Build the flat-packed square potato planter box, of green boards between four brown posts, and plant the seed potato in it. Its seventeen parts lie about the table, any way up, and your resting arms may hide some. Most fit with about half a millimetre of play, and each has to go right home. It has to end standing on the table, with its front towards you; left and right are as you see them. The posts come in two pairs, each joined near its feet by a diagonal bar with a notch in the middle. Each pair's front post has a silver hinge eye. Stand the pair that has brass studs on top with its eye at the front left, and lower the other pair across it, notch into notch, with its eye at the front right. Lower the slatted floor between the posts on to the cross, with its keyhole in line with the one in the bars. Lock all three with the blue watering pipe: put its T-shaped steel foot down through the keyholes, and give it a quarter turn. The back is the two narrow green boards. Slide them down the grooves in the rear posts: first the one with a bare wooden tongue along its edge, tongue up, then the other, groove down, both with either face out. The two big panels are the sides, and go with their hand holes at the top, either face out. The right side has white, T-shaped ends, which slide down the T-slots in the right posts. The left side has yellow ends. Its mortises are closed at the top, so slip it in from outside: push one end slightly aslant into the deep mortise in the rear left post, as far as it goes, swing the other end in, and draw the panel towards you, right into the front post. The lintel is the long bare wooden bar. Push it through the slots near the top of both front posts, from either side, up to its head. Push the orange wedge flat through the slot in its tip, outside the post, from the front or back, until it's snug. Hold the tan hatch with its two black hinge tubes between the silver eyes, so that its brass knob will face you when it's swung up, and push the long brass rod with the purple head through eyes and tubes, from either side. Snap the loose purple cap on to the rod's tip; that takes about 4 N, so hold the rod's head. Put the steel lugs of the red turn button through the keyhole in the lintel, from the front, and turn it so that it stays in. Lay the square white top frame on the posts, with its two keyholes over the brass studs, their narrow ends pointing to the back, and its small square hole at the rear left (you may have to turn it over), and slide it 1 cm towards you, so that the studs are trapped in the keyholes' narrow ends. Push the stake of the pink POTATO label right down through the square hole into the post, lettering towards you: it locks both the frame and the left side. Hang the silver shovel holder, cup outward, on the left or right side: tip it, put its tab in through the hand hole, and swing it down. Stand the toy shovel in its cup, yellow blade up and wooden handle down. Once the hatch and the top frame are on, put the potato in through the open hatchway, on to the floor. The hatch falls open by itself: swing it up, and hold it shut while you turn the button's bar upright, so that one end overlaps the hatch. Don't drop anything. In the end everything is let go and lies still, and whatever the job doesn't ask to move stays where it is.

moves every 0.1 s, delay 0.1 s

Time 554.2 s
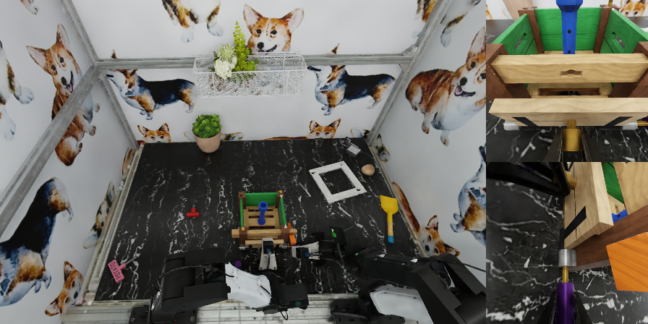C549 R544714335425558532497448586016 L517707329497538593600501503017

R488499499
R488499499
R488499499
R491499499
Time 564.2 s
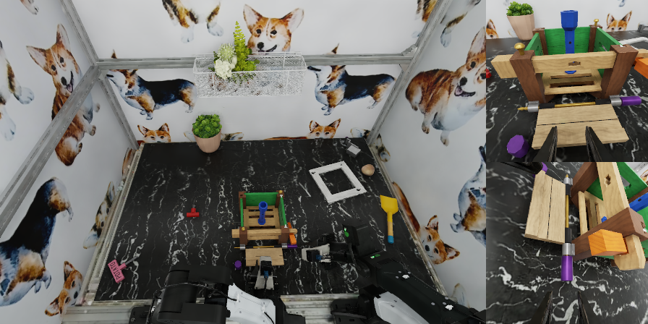C549 R550706330425558532497448585026 L514700317504527596600504495030

L502501499485521519500
L501505501485522520500
L502505501485522520500
L501506500486523519505
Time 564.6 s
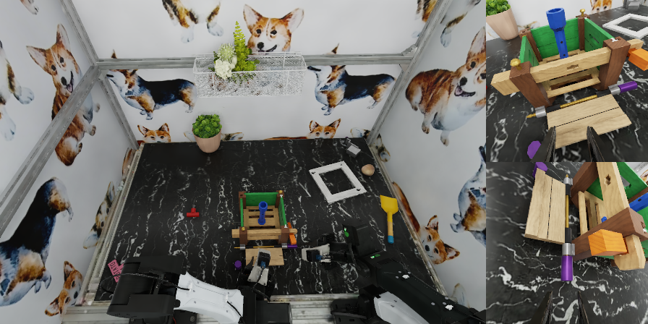C549 R550706330425558532497448585026 L511697318516540590596515476031

L500507498486524519505
L499509498485524519500
L498509497485524519500
L498509497485525519500
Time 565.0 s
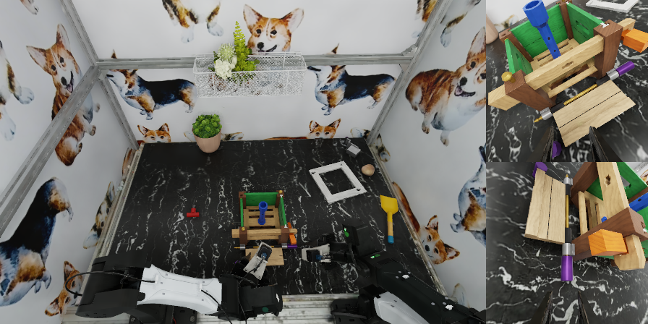C549 R550706330425558532497448585026 L509695319524554580587525457036

L495511495485525520500
L494513494485526520500
L494513493484526520500
L495511493484526518500
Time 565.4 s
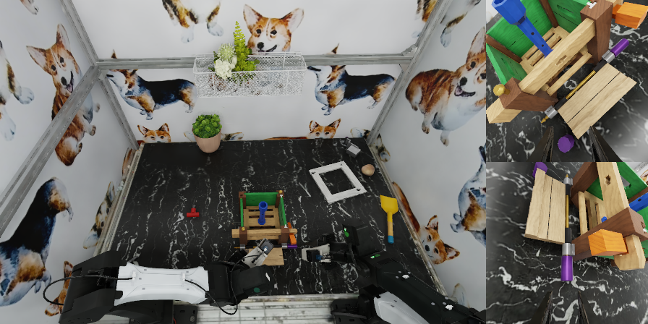C549 R550706330425558532497448585026 L506696320528568567572531438036

L497508493484526517500
L499505493484526515500
L500505493484526514500
L499506493484526514500
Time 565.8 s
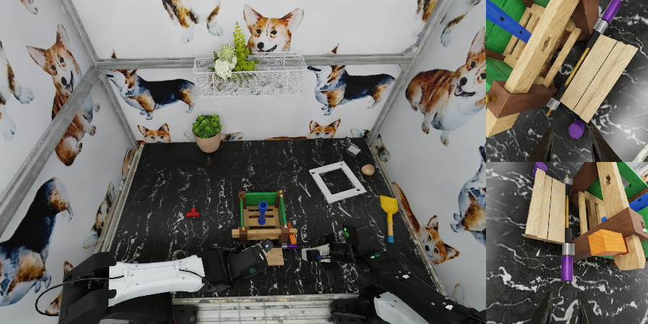C549 R550706330425558532497448585026 L502698320526582552553533421036

L498508492483526515500
L497511492483526515500
L496512491482526515500
L495512491482525514500
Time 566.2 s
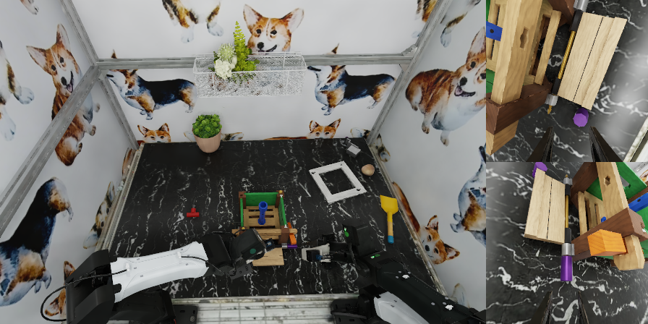C549 R550706330425557532497448585026 L500699321522591535531527409036

L495512492482525514500
L496513492483524513500
L496513492484522512500
L497511492486519509500
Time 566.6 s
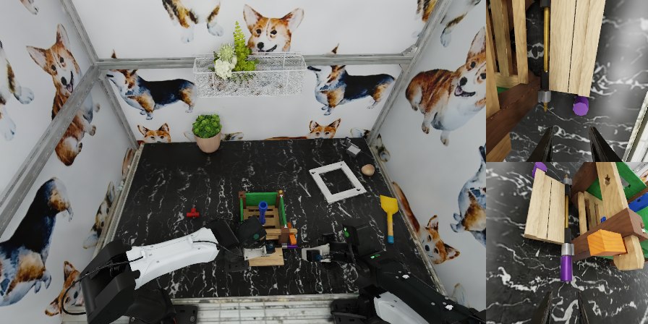C549 R550706330425557532497448585026 L497702321512598519509518402036

L498510493487516507500
L498509494488514506500
L499510495488513506500
L499511495488512506500
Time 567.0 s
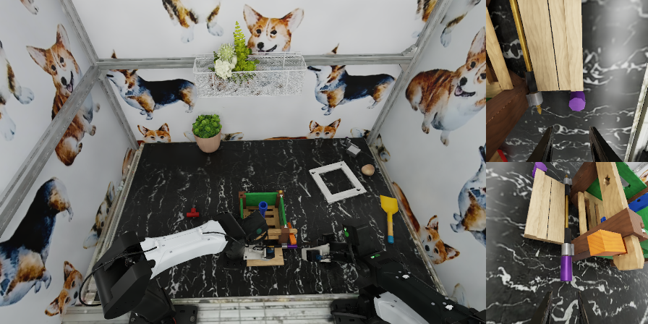C549 R550706330425557532497448585026 L495704320504599509494509401036

L501508495490509503500
L502506495492506501500
L503504495494503499500
L504503496494502499500
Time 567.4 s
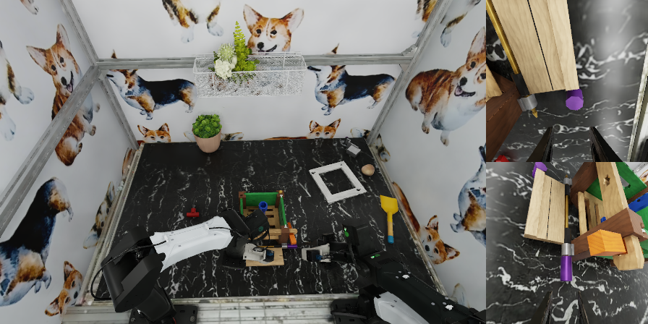C549 R550706330425557532497448585026 L494705320499600504486504401036

L504503496494501499500
L504503496495501499500
L504503497496501499500
L503502497497500499500
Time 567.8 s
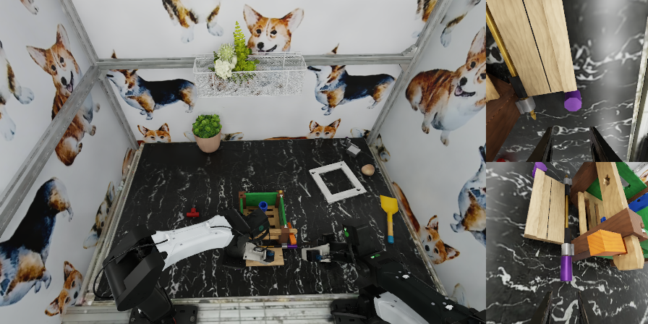C549 R550706330425557532497448585026 L494706320500600502485502401036

L502501499
hold
hold
hold
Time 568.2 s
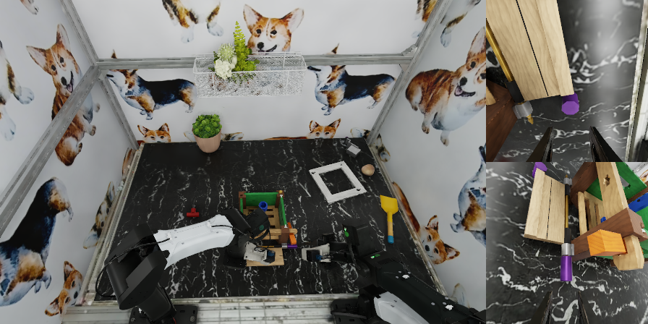C549 R550706330425557532497448585026 L495706319501600499485499401036

hold
L499511500
L499520500500501500500
L499521500
L499523500
L501520501
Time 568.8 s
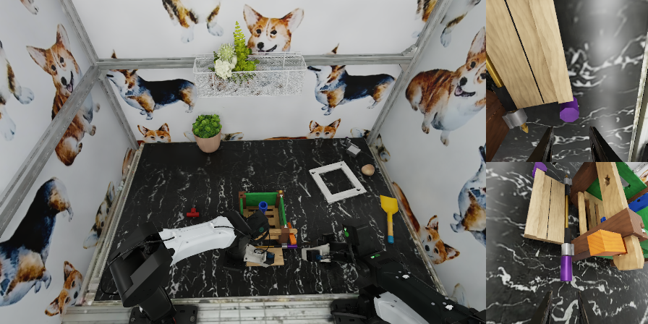C549 R550706330425557532497448585026 L495710319500600498485498401036

L501518501
L500517501
L501515501
L500514501
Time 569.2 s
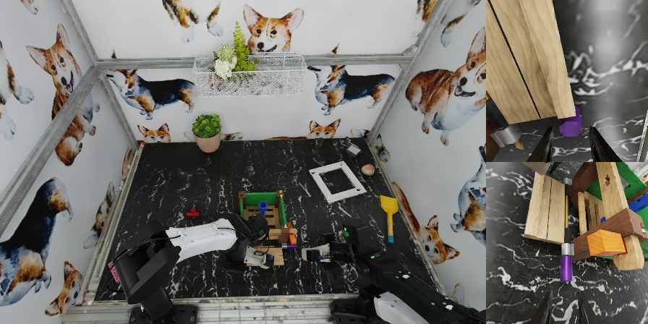C549 R550706330425557532497448585026 L495714319500600499484499401036

L500514500
L499514499
L499514499
L499511499
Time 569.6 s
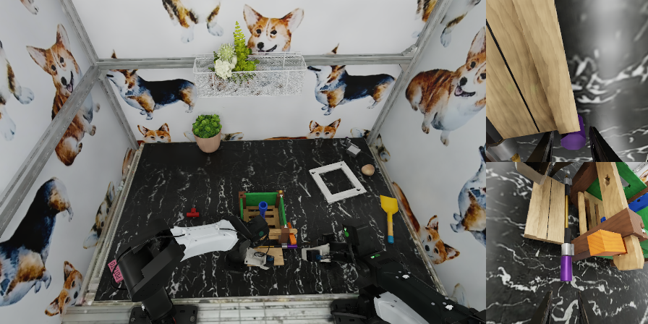C549 R550706330425557532497448585026 L495717320500600499484499401036

L499508499
L499506499
L498506498
L497505498
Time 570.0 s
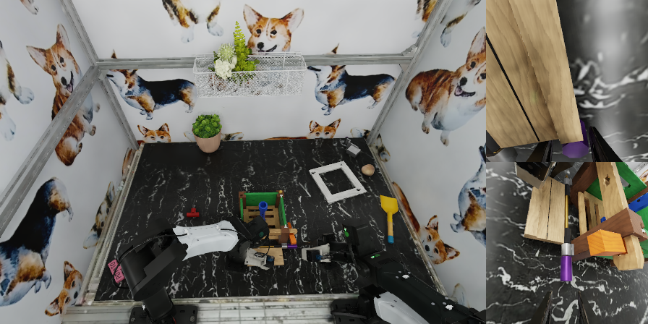C549 R550706330425557532497448585026 L496719320501600499484500401036

L497505497
L497504498
L499502499
hold
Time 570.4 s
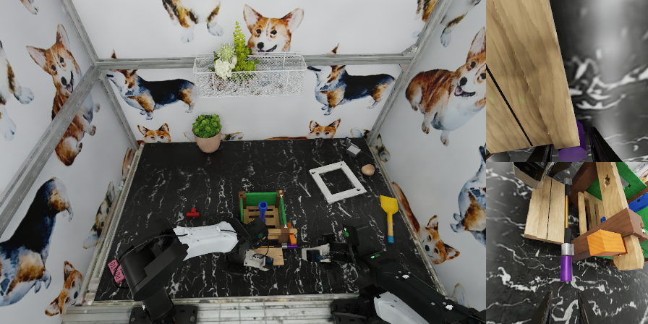C549 R550706330425557532497448585026 L495720319500600499484499401036

hold
hold
hold
hold
L500500500500500500464
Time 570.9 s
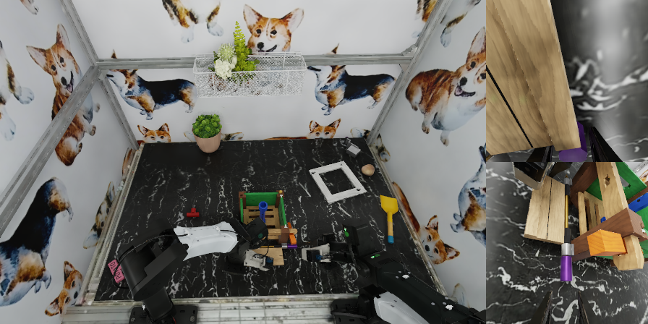C549 R550706330425557532497448585026 L495720319501600499484499401036

L500500500500500500464
L500500500500500500480
L500500500500500500480
L500500500500500500480
L500495500
L500490500
L499478500
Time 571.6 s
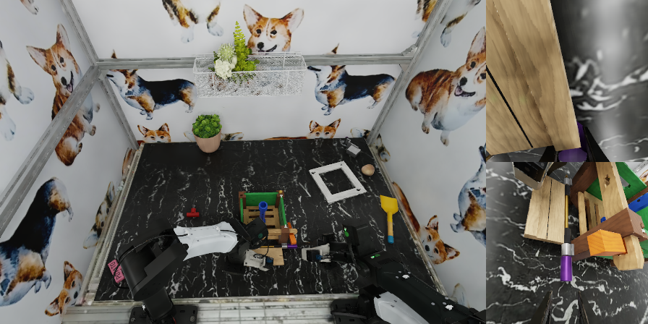C549 R550706330425557532497448585026 L495720319501600499484499401021

L500465500
L502466502
L502474502
L498487499
